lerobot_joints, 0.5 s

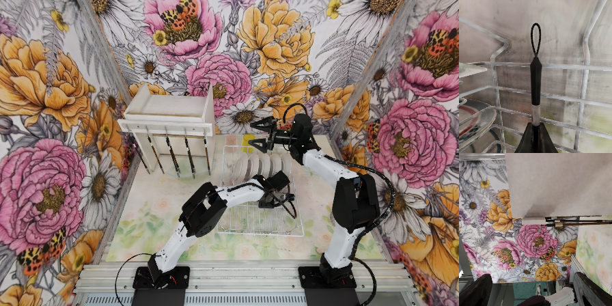R joints 14 108 85 23 -67 91, 435 -32 331, 15 99 -1, -2 0 -100, 87. L joints -57 130 102 -41 -10 40, 309 -117 41, 34 -21 -92, -93 5 -36, 6. Camera -128 59 873, 65 0 -76, 0 -100 0
{"right_j1.pos": 14.3, "right_j2.pos": 107.6, "right_j3.pos": 85.0, "right_j4.pos": 22.6, "right_j5.pos": -67.3, "right_j6.pos": 91.3, "right_grip.pos": 93, "left_j1.pos": -57.3, "left_j2.pos": 129.5, "left_j3.pos": 102.1, "left_j4.pos": -40.7, "left_j5.pos": -9.9, "left_j6.pos": 40.2, "left_grip.pos": 6}

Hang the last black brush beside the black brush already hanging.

{"right_j1.pos": 14.3, "right_j2.pos": 107.6, "right_j3.pos": 85.0, "right_j4.pos": 22.6, "right_j5.pos": -67.3, "right_j6.pos": 91.3, "right_grip.pos": 93, "left_j1.pos": -58.5, "left_j2.pos": 119.5, "left_j3.pos": 96.4, "left_j4.pos": -37.9, "left_j5.pos": -10.4, "left_j6.pos": 39.0, "left_grip.pos": 0}
